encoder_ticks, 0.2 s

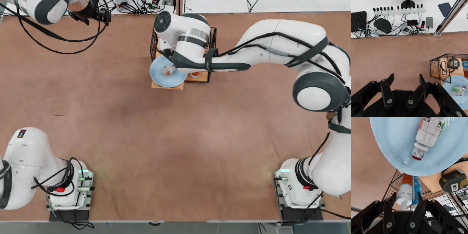R joints 31 39 28 -77 -47 100 -66, 537 -64 217, 32 -37 -87, 71 71 -4, 66. L joints 85 17 -110 -119 29 129 -33, 584 352 355, 34 -3 -94, -8 -100 0, 80. Camera -89 22 1038, 35 1 -94, -1 -100 -1
2398,2491,2366,1168,1517,3186,1291,66,3017,2246,798,692,2383,3516,1671,80

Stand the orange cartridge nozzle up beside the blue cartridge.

2428,2493,2379,1222,1528,3127,1286,66,3017,2246,798,692,2383,3516,1671,80
